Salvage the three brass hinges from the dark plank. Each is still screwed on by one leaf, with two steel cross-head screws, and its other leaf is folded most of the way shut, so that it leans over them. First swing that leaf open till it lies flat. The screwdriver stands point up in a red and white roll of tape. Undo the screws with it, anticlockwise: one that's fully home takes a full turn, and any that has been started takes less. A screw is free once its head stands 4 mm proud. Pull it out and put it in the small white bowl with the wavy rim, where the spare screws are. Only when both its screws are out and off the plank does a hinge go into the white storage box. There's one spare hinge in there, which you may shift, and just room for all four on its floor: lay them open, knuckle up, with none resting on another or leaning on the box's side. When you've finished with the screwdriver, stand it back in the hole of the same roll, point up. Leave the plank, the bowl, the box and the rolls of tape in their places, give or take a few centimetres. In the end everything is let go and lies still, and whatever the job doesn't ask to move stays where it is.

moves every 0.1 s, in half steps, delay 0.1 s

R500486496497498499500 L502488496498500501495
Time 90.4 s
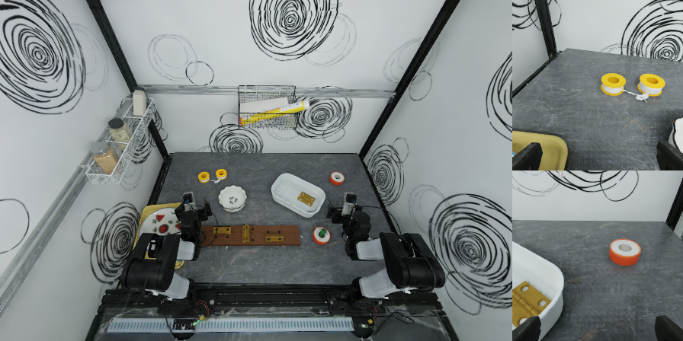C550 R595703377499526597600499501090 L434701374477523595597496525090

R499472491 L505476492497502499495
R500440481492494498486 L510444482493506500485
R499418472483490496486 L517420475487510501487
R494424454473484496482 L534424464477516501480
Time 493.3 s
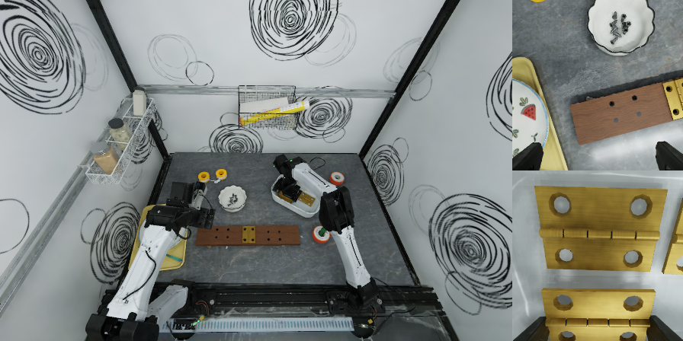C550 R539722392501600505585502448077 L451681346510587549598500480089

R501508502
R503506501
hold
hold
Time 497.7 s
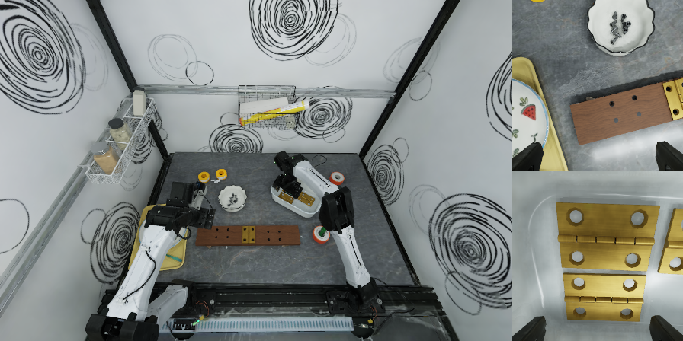C550 R539715395499600509586505448083 L451681346510587549598500480089

R503440465490480495500
R496472453487468491500
R485502443485458491500
R473502444488452493500
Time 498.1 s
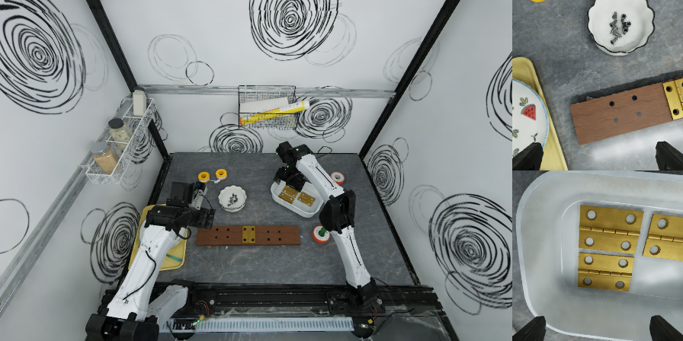C550 R539704393499600510590505456083 L451681346510587549598500480089

R461486447495446496500
R455468453501444502500
R455462460503444505500
R458468460503446505500
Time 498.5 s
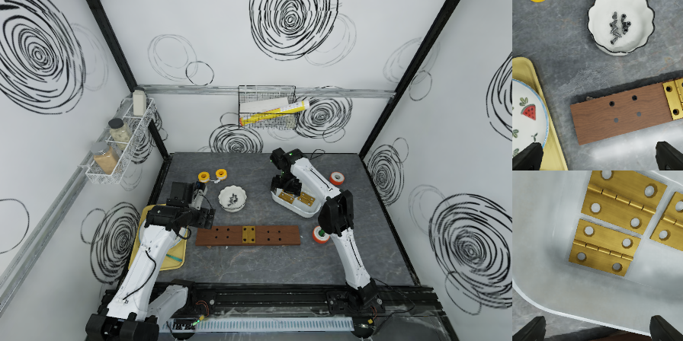C550 R535706385502600504598499480083 L451681346510587549598500480089

R456478462503446505505
R454486458502446506505
R451486460502444506500
R449484461503444508500
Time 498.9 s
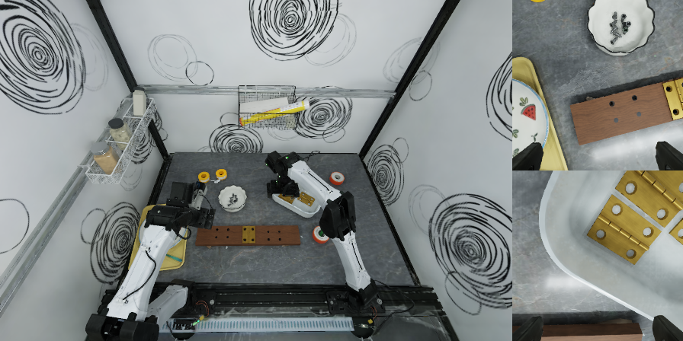C550 R530704380502600504600498506087 L451681346510587549598500480089

R452482462503444508500
R452482459502444506500
R452482459502446506500
R451484458500446507500
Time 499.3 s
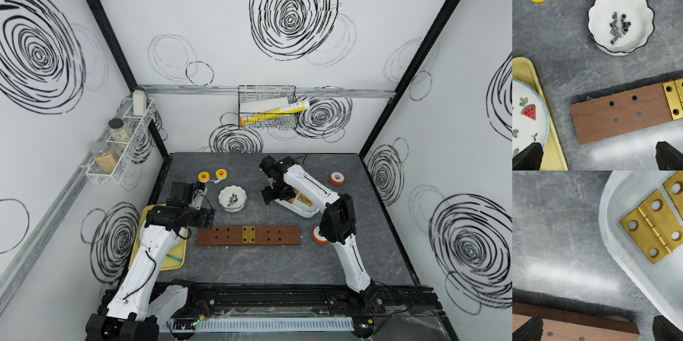C550 R525704374501600505595498532087 L451681346510587549598500480089

R452484455500446507500
R453484457500444507500
R453482457500444507500
R452482455500444507500
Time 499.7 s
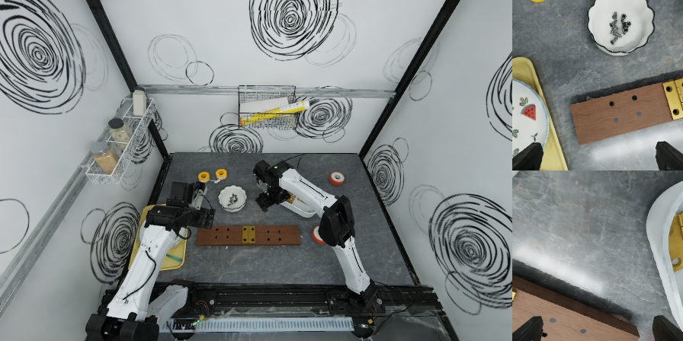C550 R519704369500600504583498556087 L451681346510587549598500480089

R454484454498444508500
R454484451498444508500
R455486453498444508500
R454486454498446508500
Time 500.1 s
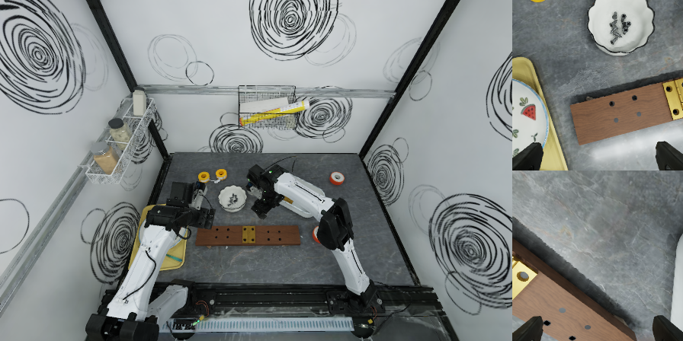C550 R514704363499600504565498576087 L451681346510587549598500480089

R454492454497446507500
R455498453497446507500
R456504454497444507500
R456510454497444507500
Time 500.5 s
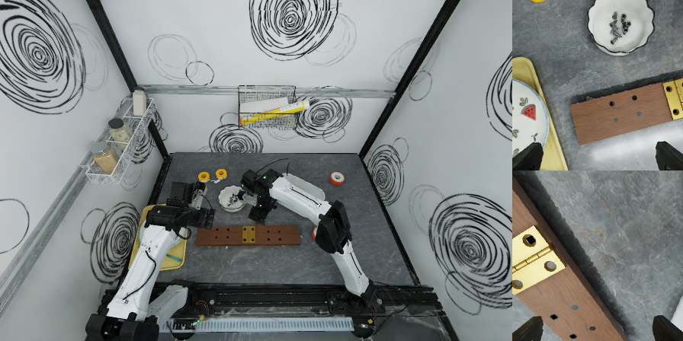C550 R508705358498600503543498590087 L451681346510587549598500480089

R456512454496444505500
R456512454496444505500
R455518453494446506500
R458526453493450504500
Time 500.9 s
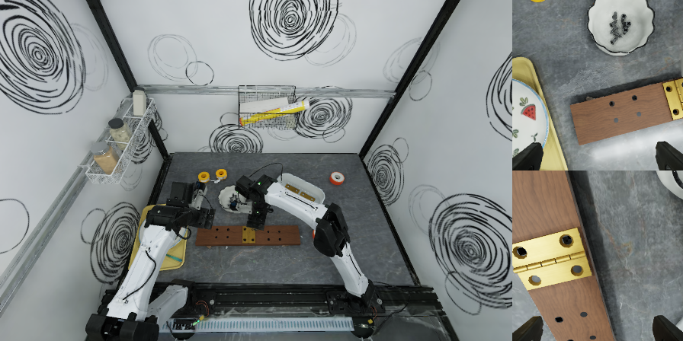C550 R503706353497600503518497598087 L451681346510587549598500480089

R468526461493464504500
R471530466492476503500
R473534470492486503500
R474534471492490503500
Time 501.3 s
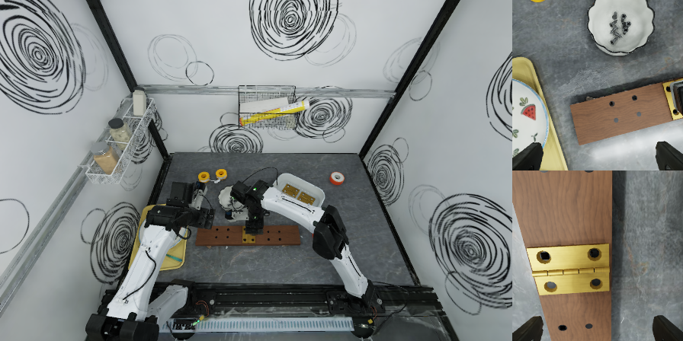C550 R500708349496600503501497600087 L451681346510587549598500480089

R478538469491492501500
R479536471491492501500
R482532476491494501500
R482532476491496501500
